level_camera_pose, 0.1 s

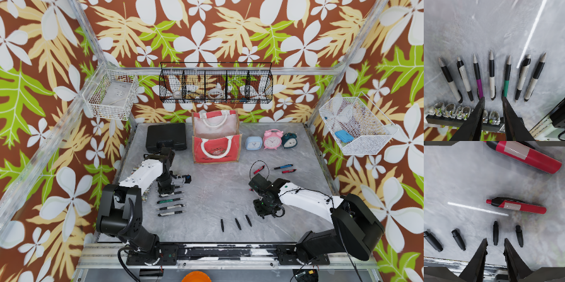R 233 871 274, 0 100 0, 97 0 22, 29. L -206 836 367, -1 100 -1, 19 -1 -98, 25. Camera 901, 0 78 62, 100 0 0
R558718319500600500597500522029 L448709342499600499519499402025

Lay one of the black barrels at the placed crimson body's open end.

R558721319500600499598500522030
